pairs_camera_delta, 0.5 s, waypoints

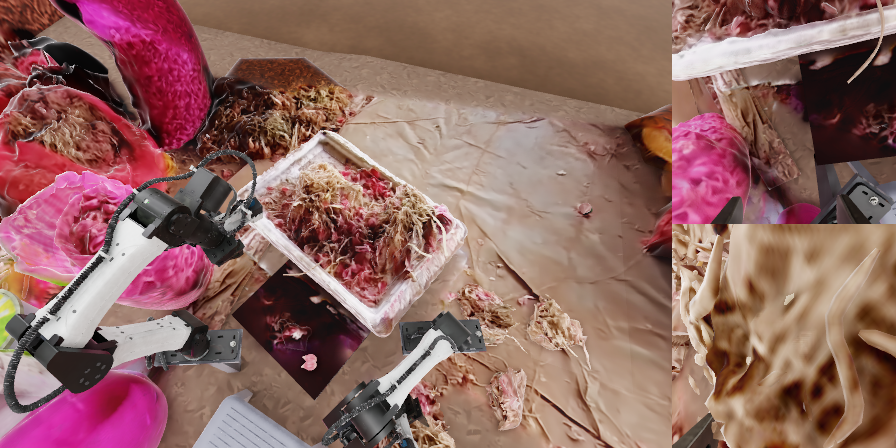R 226 590 964, 62 74 25, -78 60 17, 74. L -235 46 761, 16 26 95, 61 73 -30, 53. Camera 1244, -1 -50 -86

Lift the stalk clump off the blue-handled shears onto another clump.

R: position x=+1 y=+0 z=+0 rotation rx=+0.3 ry=+0.3 rz=-0.2 grip=-22 | L: position x=+0 y=+0 z=+0 rotation rx=+0.0 ry=-0.4 rz=-0.6 grip=+1
